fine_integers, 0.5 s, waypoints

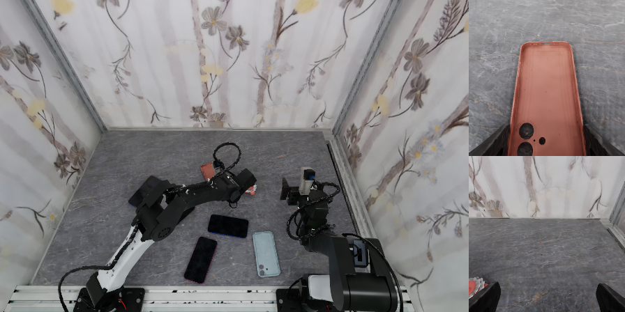R 363 -303 138, 97 6 -22, 5 -100 -3, 95. L 423 -8 16, 66 32 -68, 40 -91 -5, 76. Camera -118 -67 877, 63 -1 -78, 0 -100 1
36344,-30284,13773,-24148,-383,-19236,9535,42290,-796,1609,-26498,-5299,-11446,7573

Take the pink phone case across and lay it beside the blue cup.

36887,-22540,16998,-22860,-8359,-14884,9538,41740,-221,9482,-29371,3813,-12354,6971
